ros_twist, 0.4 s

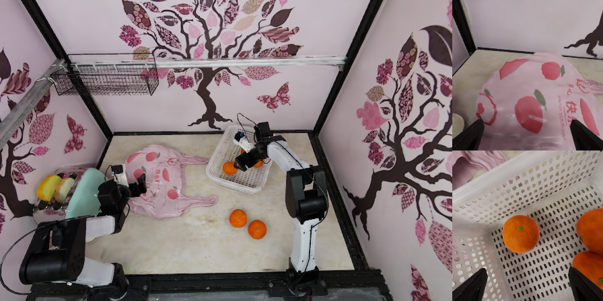R 466 -144 121, 30 48 -82, 70 -70 -15, 89. L 387 324 128, 95 0 -32, 2 -100 6, 94. Camera -120 -63 913, 63 -1 -77, -2 -100 -1

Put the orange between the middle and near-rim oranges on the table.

right_twist: {linear: {x: 0.017, y: 0.066, z: -0.096}, angular: {x: 0.00, y: -0.01, z: 0.00}}
right_gripper: {position: 0.090}
left_twist: {linear: {x: 0.000, y: 0.000, z: 0.000}, angular: {x: 0.00, y: 0.00, z: 0.00}}
left_gripper: {position: 0.094}
